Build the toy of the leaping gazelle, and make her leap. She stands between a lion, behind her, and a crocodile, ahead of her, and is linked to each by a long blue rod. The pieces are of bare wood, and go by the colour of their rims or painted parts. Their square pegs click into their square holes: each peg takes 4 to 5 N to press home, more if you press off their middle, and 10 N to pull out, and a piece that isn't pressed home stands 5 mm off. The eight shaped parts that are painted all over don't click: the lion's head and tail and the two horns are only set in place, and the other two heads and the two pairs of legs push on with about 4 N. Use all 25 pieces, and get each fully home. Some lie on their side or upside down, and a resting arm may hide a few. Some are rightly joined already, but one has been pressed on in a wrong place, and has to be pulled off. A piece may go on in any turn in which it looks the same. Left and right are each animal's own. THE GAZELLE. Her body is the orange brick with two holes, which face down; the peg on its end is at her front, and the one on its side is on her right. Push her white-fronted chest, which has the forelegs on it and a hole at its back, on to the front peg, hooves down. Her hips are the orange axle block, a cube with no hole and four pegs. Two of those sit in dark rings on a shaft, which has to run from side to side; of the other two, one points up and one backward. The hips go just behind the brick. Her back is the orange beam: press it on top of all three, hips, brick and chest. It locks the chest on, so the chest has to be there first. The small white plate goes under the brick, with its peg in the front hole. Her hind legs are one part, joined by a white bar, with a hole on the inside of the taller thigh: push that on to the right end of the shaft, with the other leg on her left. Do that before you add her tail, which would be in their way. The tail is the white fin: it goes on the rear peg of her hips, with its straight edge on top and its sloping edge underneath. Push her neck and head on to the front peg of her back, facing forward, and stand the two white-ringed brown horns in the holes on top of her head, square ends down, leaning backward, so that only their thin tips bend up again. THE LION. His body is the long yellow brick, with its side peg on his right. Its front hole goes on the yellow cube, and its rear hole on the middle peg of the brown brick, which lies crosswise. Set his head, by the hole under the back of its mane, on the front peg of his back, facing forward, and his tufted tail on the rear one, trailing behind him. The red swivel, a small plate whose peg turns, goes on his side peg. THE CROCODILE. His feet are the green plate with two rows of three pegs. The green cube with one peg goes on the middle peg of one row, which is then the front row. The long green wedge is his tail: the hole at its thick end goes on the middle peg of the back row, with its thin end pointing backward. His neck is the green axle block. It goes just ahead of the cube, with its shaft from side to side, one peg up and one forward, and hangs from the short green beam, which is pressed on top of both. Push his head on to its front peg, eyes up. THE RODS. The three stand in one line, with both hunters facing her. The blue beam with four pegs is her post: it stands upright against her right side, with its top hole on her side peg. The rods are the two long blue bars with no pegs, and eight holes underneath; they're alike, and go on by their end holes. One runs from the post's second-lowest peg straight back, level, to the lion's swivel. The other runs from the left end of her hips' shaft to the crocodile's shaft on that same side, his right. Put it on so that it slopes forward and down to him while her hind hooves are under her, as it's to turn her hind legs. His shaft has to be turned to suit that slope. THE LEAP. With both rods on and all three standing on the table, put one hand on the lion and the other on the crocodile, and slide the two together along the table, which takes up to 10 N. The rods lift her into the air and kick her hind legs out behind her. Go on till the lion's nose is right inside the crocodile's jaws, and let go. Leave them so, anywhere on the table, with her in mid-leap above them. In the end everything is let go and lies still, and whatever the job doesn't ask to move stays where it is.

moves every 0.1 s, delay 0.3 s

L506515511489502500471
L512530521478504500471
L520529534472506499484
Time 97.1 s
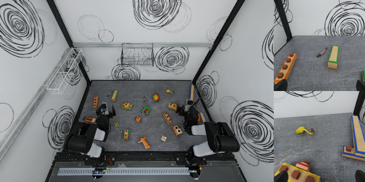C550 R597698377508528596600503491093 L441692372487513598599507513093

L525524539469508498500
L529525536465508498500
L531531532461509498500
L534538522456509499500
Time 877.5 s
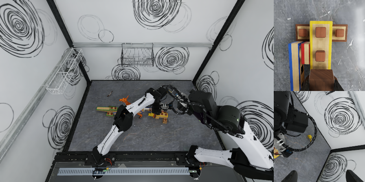C550 R562620342492547588553427544067 L544701360528596499487503401031

L498511501499500501490
L499511502
L499511502
L499511502
L499511502
L499511502
L499510502
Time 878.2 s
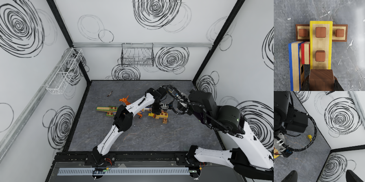C550 R562620342492547588553427544067 L544701360528596499487503401031

L499510502
L499510501
L499510501
L499510501
L502495502501500498490
L504480502503500495490
L504480501503500495490
L504481501503500495490
L503484501502500496490
L502486500502500497490
L501486500
L501489500501500499490
L501492500500500499490
L501495501499500500490
L501496501498500501490
L501496500
L501495500
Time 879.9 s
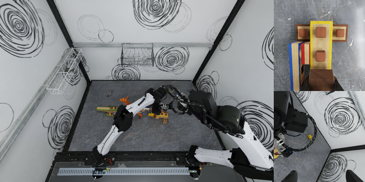C550 R562620342492547588553427544067 L544701360528596499487503401031

L500494500
L500494500
L500494500
L500494500
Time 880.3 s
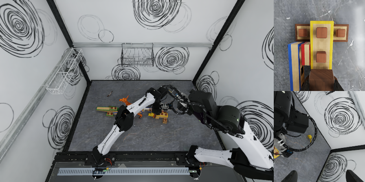C550 R562620342492547588553427544067 L544702361527596498487501401031

L500494500
L501494499
L500494500
L500494500
L501494500
L501494499
L500494500
L500494500
L500494500
L500494500
L500494500
L500494500
L500494500
L501494500
L501494500
L500494500
L500495500
L501495500
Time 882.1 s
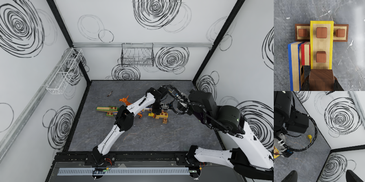C550 R562620342492547588553427544067 L544701361526596497487501401031

L501495500
L500500500
L499505499
L499508499
L499505499
L499502499
L498503498
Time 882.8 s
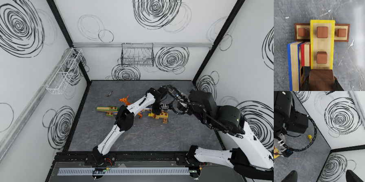C550 R562620342492547588553427544067 L544703361527596497487500401031

L497505498500500501490
L496506498
L497506498
L497506498
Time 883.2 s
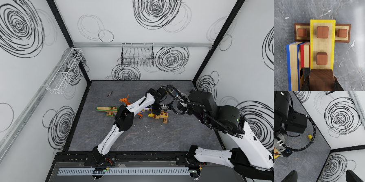C550 R562620342492547588553427544067 L544703361528596497487501401031

L497506498
L497506498
L497504498
L499501499500500500490
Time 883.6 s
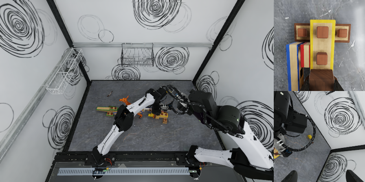C550 R562620342492547588553427544067 L544703361528596498487501401031

L499500499
L500499500501500499490
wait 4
L500499499501500499534
L500499499501500500534
L499498500501500500524
L499495501
L499495502
L499495502
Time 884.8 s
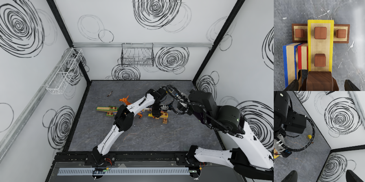C550 R562620342492547588553427544067 L544704360528596496487500401063

L499495502
R502506513497511505464 L493488500501500501500
R504512526494522509464 L488481497500500502500
R509518542492533512481 L482469500501499501500
R511524551492539513500 L479458503503498501500
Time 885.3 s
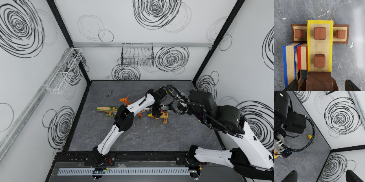C550 R563620342493548588554428544051 L544704360528596496487500401063

R516529554493540514500 L468445509505495499500
R519529552495538514500 L458434515508493497500
R520529550497532515500 L446428516509490497500
R516532550498527515500 L440430514509489498500
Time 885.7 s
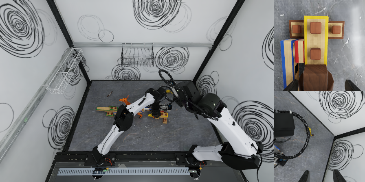C550 R564629359519558580573438528033 L541700360527596495488498401063

R514540547497521515500 L437440508508489501500
R510543547497517516500 L436450504507489502500
R512546545498515516500 L444464509506489503500
R514551543497514516500 L453472517507489503500
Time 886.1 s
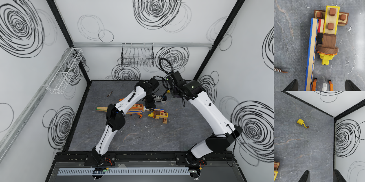C550 R571640374536564569584446507033 L529681365533594505498506400063

R513555543497514516500 L470486529507491503500
R510555545497514517500 L482495536507493502500
R505555546498513518500 L491499528505495502500
R502555547499513519500 L492507517502497503500
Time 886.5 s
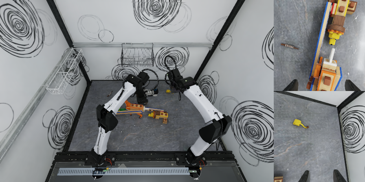C550 R579656389539571558590458490033 L514669370533594513510510401063

R501551548501513520500 L492506507501498504500
R502548548503513520500 L491501504502499504500
R505549545503513519500 L491500504502499503500
R507551542502512517500 L491500504502499503500
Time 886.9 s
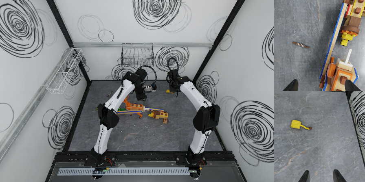C550 R583676402536579549593471477033 L514669377534593517513513402063

R508549536502510514500 L491500504502499503500
R509545531501508511500 L491500504502499503500
R507534522500505508500 L491500504502499503500
R506525517500502505500 L492500503502499503500
